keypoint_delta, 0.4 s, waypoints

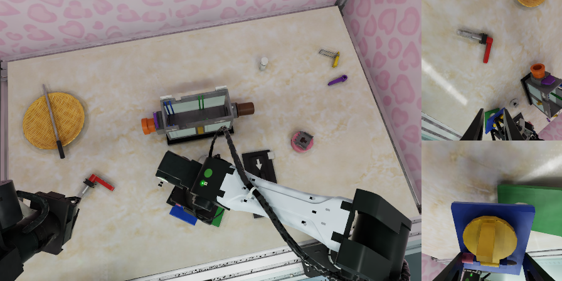R -52 695 24, -28 93 -24, 89 15 -44, 65. L -279 573 25, 8 90 42, 25 -43 87, 22. Camera 767, 0 96 28, 100 0 0

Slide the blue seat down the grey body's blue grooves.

R544481526484482495438480482 L568510482504472532501480550
